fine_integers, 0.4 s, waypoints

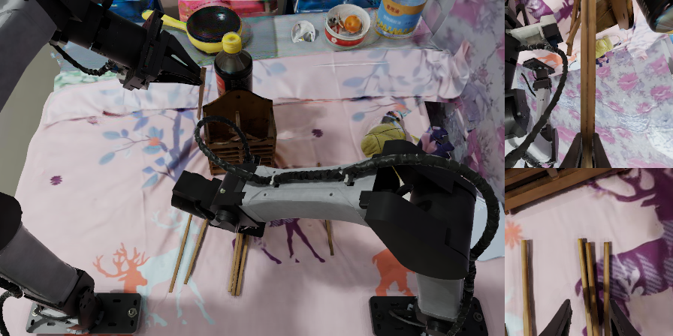R 188 28 33, 35 -2 -94, -21 -98 -5, 37. L 293 90 324, 0 -80 -60, 95 -19 26, 11. Camera -89 -3 733, 48 1 -87, 1 -100 -1
18792,2759,3297,-30590,3341,-5502,3727,29280,9000,32450,18711,13360,-6667,1122

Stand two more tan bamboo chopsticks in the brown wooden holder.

20155,3319,2806,-30814,1714,-6847,3826,29783,7784,34867,17210,12990,-7869,0
